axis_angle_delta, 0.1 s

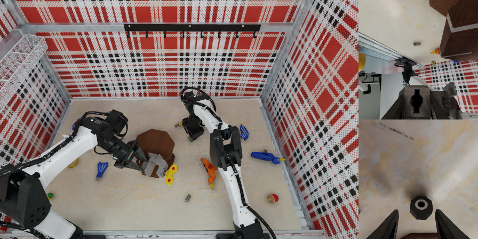R 466 -130 34, 0 8 -100, -89 -45 -3, 50. L 227 62 185, -22 -69 -68, 91 -39 10, 31. Camera -124 -61 876, 64 -1 -77, -1 -100 1

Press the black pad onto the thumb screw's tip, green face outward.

right position: -0.8 0.2 -1.1; rotation: 0.72 0.67 0.17 5.6; gripper: 5.0
left position: 0.0 0.0 0.0; rotation: 0.87 -0.48 0.13 0.1; gripper: 0.0
